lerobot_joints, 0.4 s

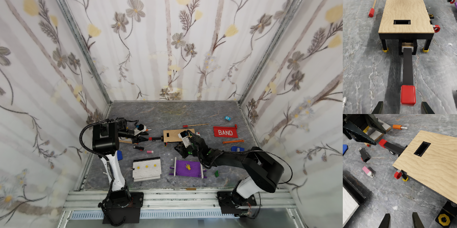R joints 46 90 36 22 -11 17, 271 12 86, 44 71 -54, 66 -67 -34, 24. L joints 10 122 74 -49 62 99, 367 219 49, 6 -88 -47, -100 -7 0, 41. Camera -127 63 893, 64 -2 -77, -1 -100 1
{"right_j1.pos": 45.6, "right_j2.pos": 90.3, "right_j3.pos": 36.5, "right_j4.pos": 21.9, "right_j5.pos": -11.0, "right_j6.pos": 17.3, "right_grip.pos": 25, "left_j1.pos": 10.1, "left_j2.pos": 122.3, "left_j3.pos": 74.4, "left_j4.pos": -48.7, "left_j5.pos": 62.0, "left_j6.pos": 98.6, "left_grip.pos": 43}

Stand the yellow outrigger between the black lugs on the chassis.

{"right_j1.pos": 45.6, "right_j2.pos": 90.3, "right_j3.pos": 36.5, "right_j4.pos": 21.9, "right_j5.pos": -11.0, "right_j6.pos": 17.3, "right_grip.pos": 25, "left_j1.pos": 11.7, "left_j2.pos": 122.7, "left_j3.pos": 75.6, "left_j4.pos": -54.5, "left_j5.pos": 61.4, "left_j6.pos": 102.0, "left_grip.pos": 44}
